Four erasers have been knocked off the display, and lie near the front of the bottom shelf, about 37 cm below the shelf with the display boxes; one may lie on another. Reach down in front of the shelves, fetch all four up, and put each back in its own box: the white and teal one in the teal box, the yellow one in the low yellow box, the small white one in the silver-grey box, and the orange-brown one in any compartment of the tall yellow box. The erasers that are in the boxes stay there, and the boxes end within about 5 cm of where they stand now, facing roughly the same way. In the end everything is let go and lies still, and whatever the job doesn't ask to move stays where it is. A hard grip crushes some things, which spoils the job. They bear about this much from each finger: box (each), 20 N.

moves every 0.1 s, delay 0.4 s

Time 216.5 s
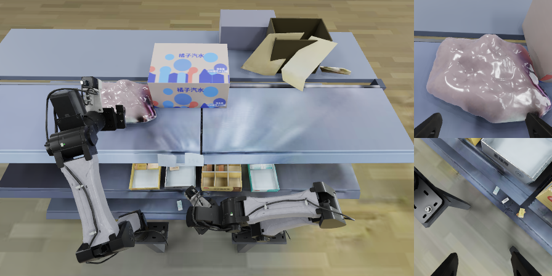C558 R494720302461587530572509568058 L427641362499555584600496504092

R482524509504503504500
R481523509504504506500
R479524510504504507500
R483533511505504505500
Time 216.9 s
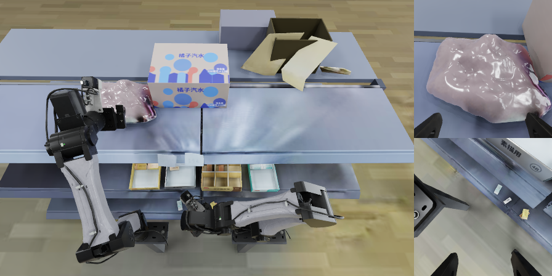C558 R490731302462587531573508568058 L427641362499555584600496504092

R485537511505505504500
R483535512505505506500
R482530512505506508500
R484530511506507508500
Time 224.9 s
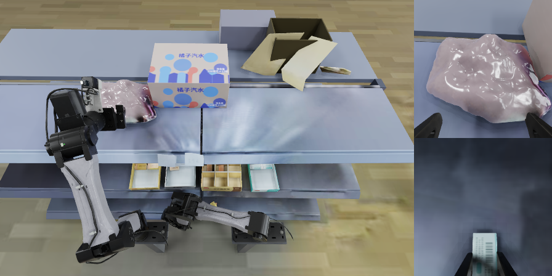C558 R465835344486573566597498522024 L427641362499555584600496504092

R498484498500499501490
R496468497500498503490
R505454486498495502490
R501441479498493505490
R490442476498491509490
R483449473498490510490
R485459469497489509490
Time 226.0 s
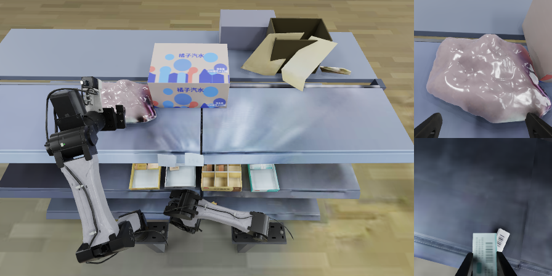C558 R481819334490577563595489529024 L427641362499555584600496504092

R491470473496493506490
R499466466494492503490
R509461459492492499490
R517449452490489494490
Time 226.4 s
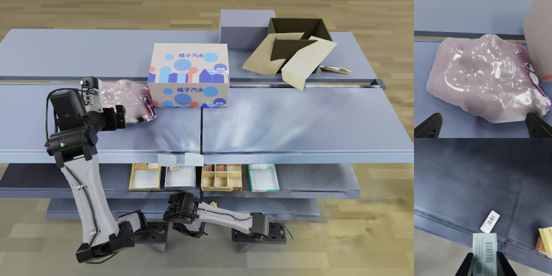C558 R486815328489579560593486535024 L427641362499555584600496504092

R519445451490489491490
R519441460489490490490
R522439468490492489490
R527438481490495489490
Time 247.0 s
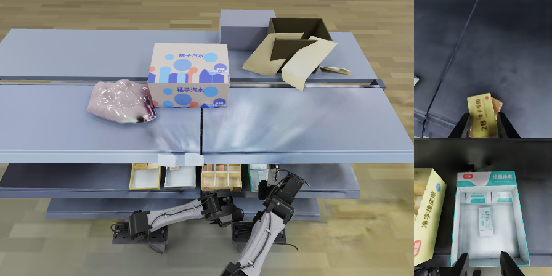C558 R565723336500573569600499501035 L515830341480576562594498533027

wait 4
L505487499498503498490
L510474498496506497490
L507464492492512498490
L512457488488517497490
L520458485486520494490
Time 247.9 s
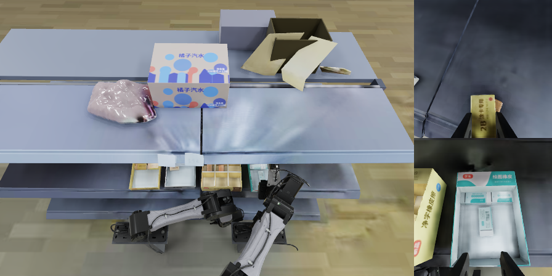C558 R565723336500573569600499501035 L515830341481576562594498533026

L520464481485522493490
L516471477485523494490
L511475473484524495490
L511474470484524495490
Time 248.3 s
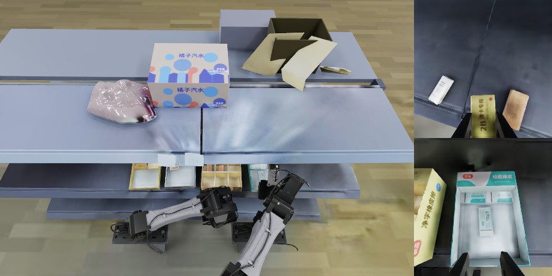C558 R565723336500573569600499501035 L505821336481580557597507522026

L513473468484524494490
L514470464484524494490
L513469461484524494490
L509465456485524496490
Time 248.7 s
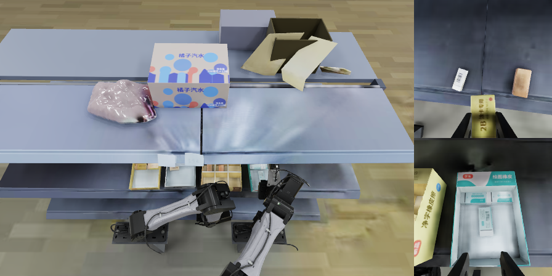C558 R565723336500573569600499501035 L498813329488587547599512503026

L505462452485524498490
L506456451487524499490
L506451452488523501490
L504444460490521502490
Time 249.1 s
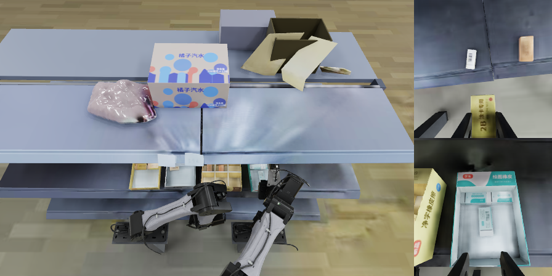C558 R565723336500573569600499501035 L493804319494593537597513482026

L498440466491519504490
L490437478493515505490
L482436486495512506490
L477437495497509506490
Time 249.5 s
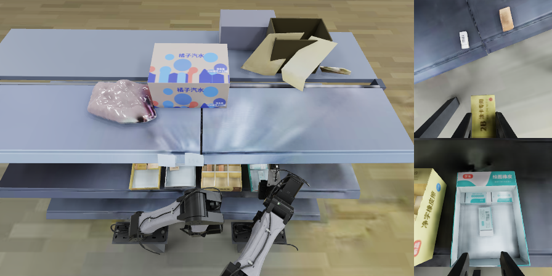C558 R565723336500573569600499501035 L494789306503595530591510459026

L472438499499508506490
L467441505501506506490
L464443510502505505490
L460447519504502504490
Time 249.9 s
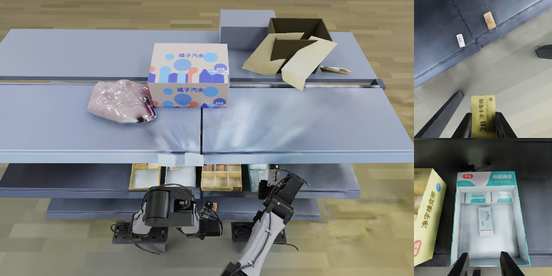C558 R565723336500573569600499501035 L493768303509595529586507450026

L457450524505501503490
L454455527507500503490
L454458527507500502490
L454462527508499501490
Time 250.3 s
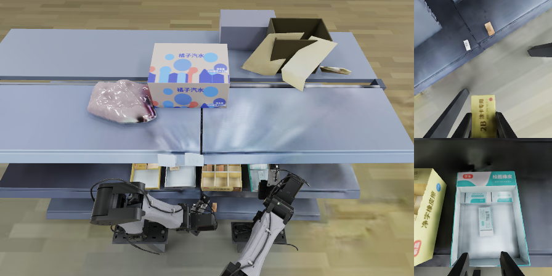C558 R565723336500573569600499501035 L488749306514594530586504449026

L455464528509499499490
L460469527511498498490
L465472526512498496490
L474478521511500497490
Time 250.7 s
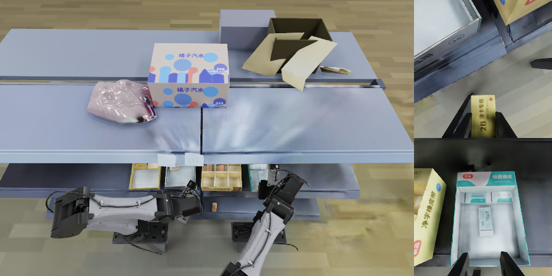C558 R565723336500573569600499501035 L477735316516591539589503455026

L476482522512498496490
L478485524513496494490
L485488520511498494490
L489488523512498492490
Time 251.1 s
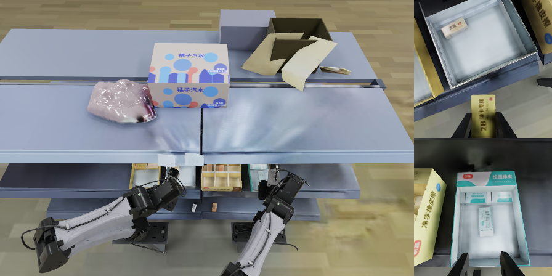C558 R565723336500573569600499501035 L464725326516584552594502467026

L491487529515497490490
L496486528515498490490
L494486529516498491490
L495485530516499491490
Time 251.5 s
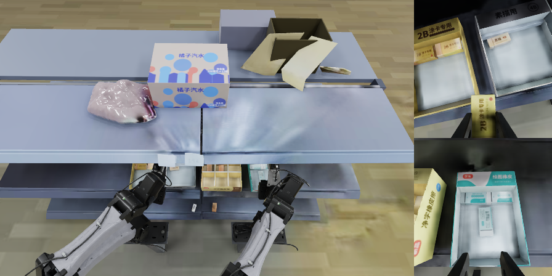C558 R565723336500573569600499501035 L453725331508580559598506479026

L491486531516497491490
L500483526515501493490
L505482525515505494490
L504484523513504495490
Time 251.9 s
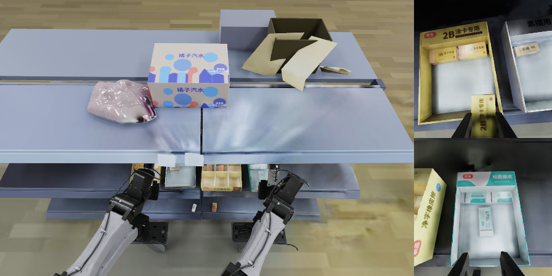C558 R565723336500573569600499501035 L443728336499577564600505496026

L500487521512502495490
L501487519511503495490
L504486519511504495490
L505485519511505496490
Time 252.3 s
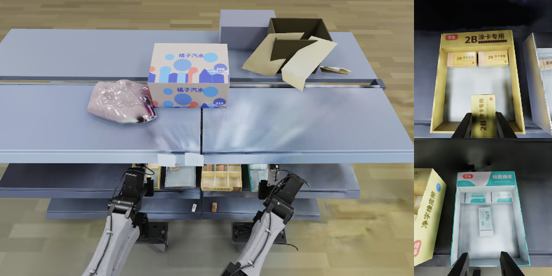C558 R565723336500573569600499501035 L438729340495574568600503504026

L505485519511505497490
L504485519511504497490
L503485519512504497490
L505484518512505497490
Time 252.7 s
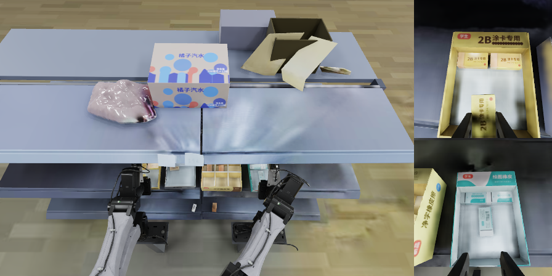C558 R565723336500573569600499501035 L435730340492574567600502509026

L507483517511506497490
L510481517511507497490
L510481517511507497490
L510481516511506497490
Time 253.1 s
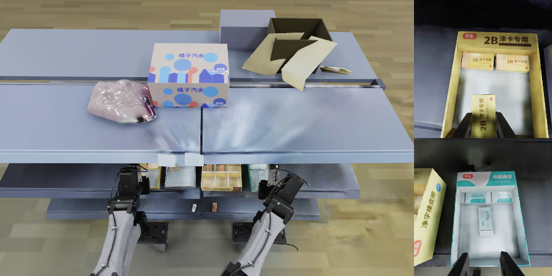C558 R565723336500573569600499501035 L432732341490573567599502512026

L510481516511506497490
L508482514510505498490
L506485512508504499490
L504488508506503499490
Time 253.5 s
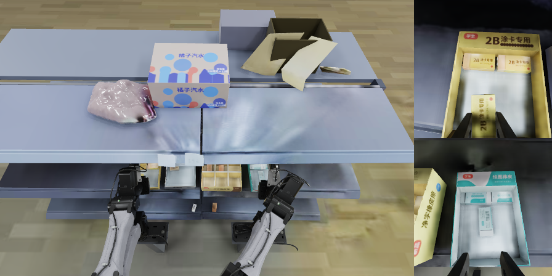C558 R565723336500573569600499501035 L433731342492573568599501511026

L502491506504502500490
L501494503
L499496502
L499497501
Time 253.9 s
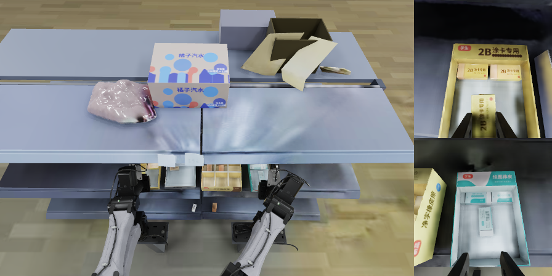C558 R565723336500573569600499501035 L434729345496569573600499507026

L499497500
L499497500
L499497500
L499498500
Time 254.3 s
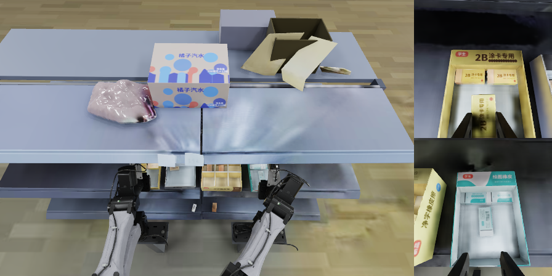C558 R565723336500573569600499501035 L435728345497567574600499506026

hold
hold
hold
L499502499
L499502499
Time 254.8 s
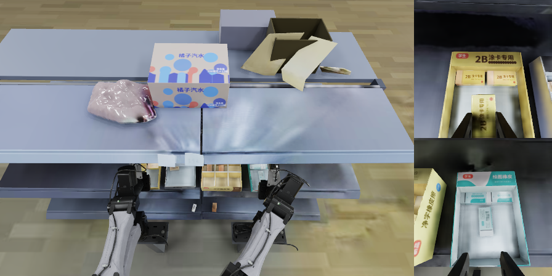C558 R565723336500573569600499501035 L435727346497566575600499506026

L499502499
L499502499
L500502499
L500502499
L501510504498500500490
L503519508496500499490
L503525511496501499490
L503526511498501500490
L503523509
L503520506
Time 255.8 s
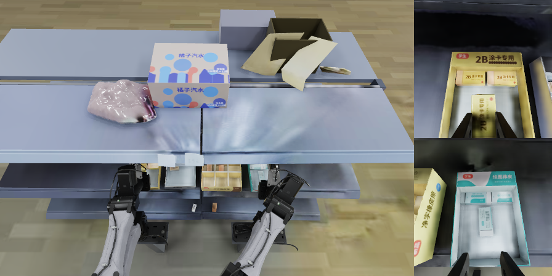C558 R565723336500573569600499501035 L435729346497569572600499506026

L503513504503500500490
L502508503503500499490
L502505501503500499514
L501507499501499499511
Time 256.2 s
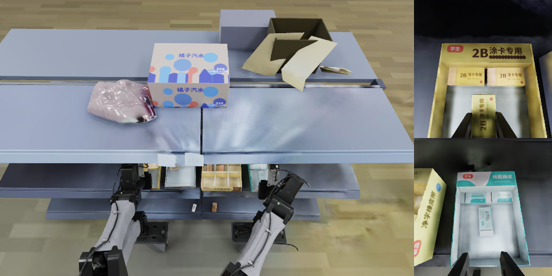C558 R565723336500573569600499501035 L435736349497572569600499505026

L502509496500500499509
L502510495
L501509495
L501506497
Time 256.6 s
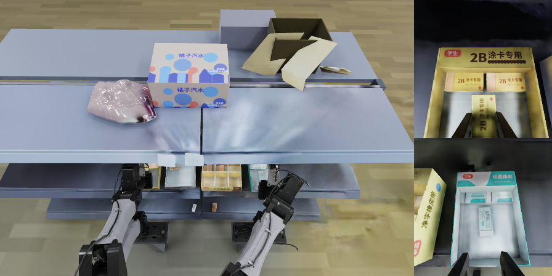C558 R565723336500573569600499501035 L435735350498570571600499505037

L501499488496499500500
L501495478492499500500
L498485469492494501500
L492472467496490502500
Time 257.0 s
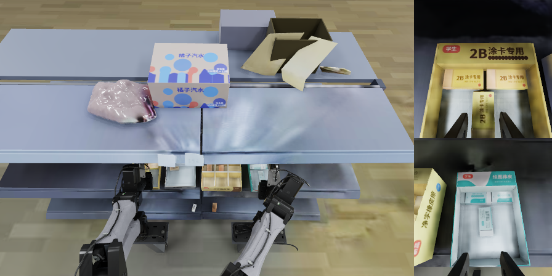C558 R565723336500573569600499501035 L435738349498570571600498505036

L504470471497495503527
L516477472495500503527
L516491475491502503514
L516495476490502502500
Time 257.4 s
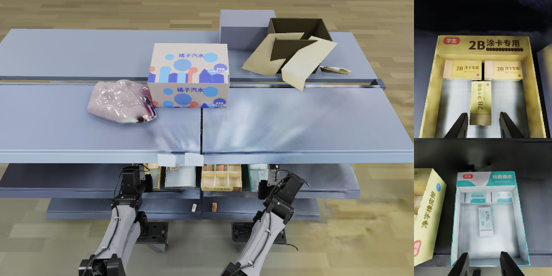C558 R565723336500573569600499501035 L436735346497571571600497506036

L517492478492502502500
L514490483495502502500
L516492484495503502500
L516496484494502502500
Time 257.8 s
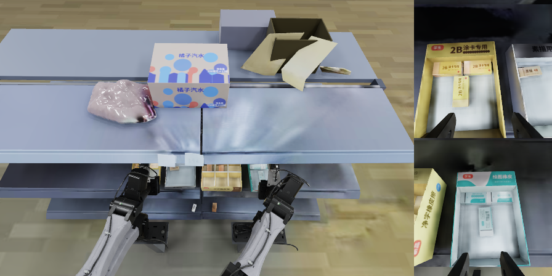C558 R565723336500573569600499501035 L445727340502571570600497500062

L516496485494503502500
L519496485494504501500
L521496486495503501500
L528498484495506501500
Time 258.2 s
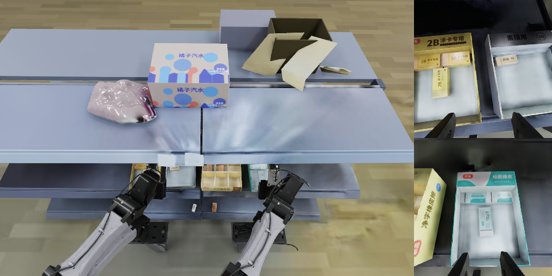C558 R565723336500573569600499501035 L454726336511573567599495489062

L530500483496507501500
L530501485497506500500
L534499487498506499500
L527495493500503498500
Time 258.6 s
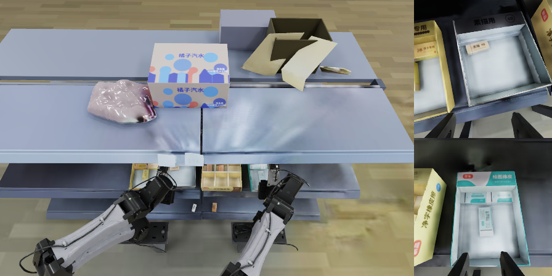C558 R565723336500573569600499501035 L464727330520578559597493477062

L529496493501504497500
L532499491501505496500
L537503487500507497500
L528501492501505498500
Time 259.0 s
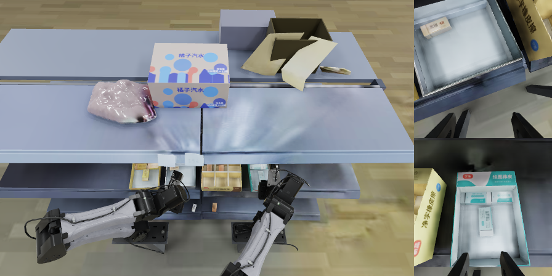C558 R565723336500573569600499501035 L475732322524584549593494465062

L529502491501505496500
L533504489500506496500
L538510484499508496500
L528508489500506498500
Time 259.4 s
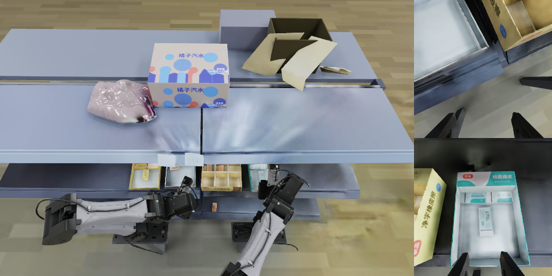C558 R565723336500573569600499501035 L483737317527586544590494457062

L530509489499506496500
L534510488499507494500
L535519484498509496500
L534526484498509497500
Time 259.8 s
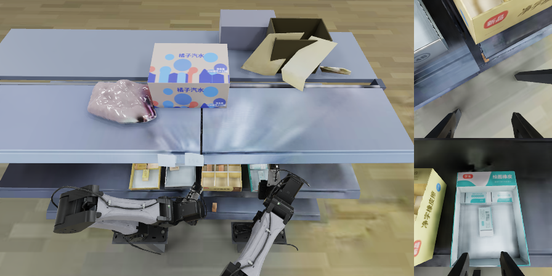C558 R565723336500573569600499501035 L491742312530586540586494450062

L533528486498509496500
L531527488498508496500
L527529492499506497500
L525532495500505497500
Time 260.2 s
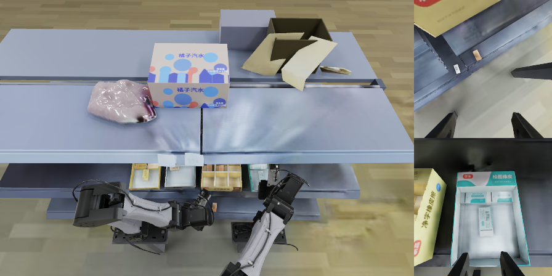C558 R565723336500573569600499501035 L498749309534586537582491444062

L522530497501504498500
L522530497502502497500
L524531497503500496500
L520530498504499497500
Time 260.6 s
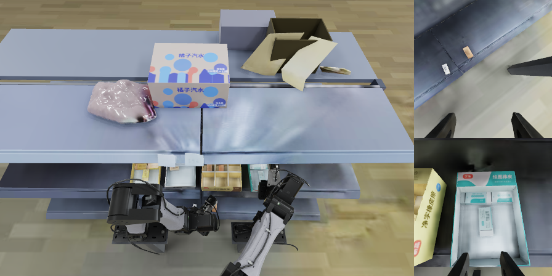C558 R565723336500573569600499501035 L503762307534588534580491441062

L515532503506496497500
L513533509508493497500
L510534512509492498500
L507535518510490499500
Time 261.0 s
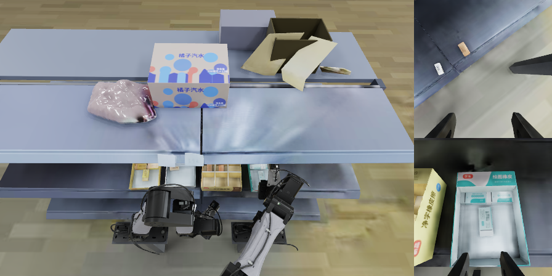C558 R565723336500573569600499501035 L506773305534588533579492440062

L505534523511489500500
L502535526512489501500
L500534531512487501500
L497533537512485501500
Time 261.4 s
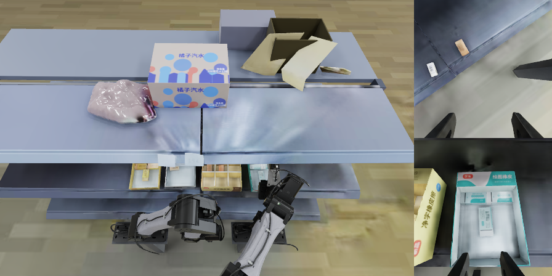C558 R565723336500573569600499501035 L508787306533586538583494444062

L496530539512485502500
L497529540512485502500
L497529541512485502500
L496528540512485502500
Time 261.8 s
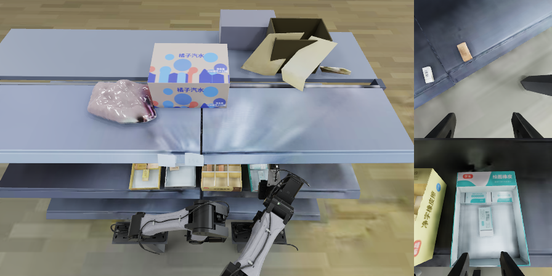C558 R565723336500573569600499501035 L510797310530584546587496450062

L494528541511484503500
L494526539511485503500
L493524536510486504500
L487519528508489506500
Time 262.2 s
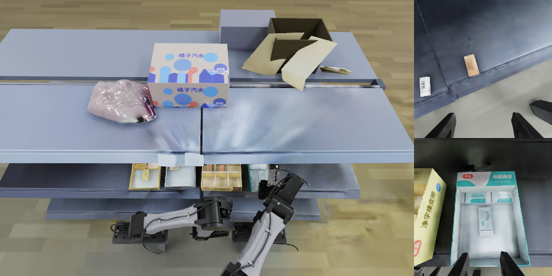C558 R565723336500573569600499501035 L514809322525579557593496464062

L483517524507491507500
L481516521506492508500
L482516520506492509500
L482515518505492509500
